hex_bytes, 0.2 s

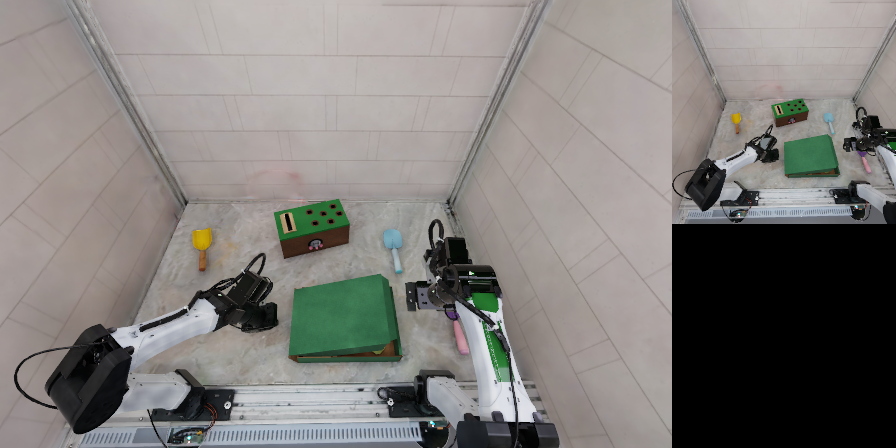R 241 696 323, -5 96 27, -100 -5 -1, 92. L -175 844 322, 40 90 17, -91 41 -2, 0. Camera 893, 1 77 64, 100 -1 0

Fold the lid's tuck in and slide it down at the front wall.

81280082380381F7F10008017F2807800800800FFF
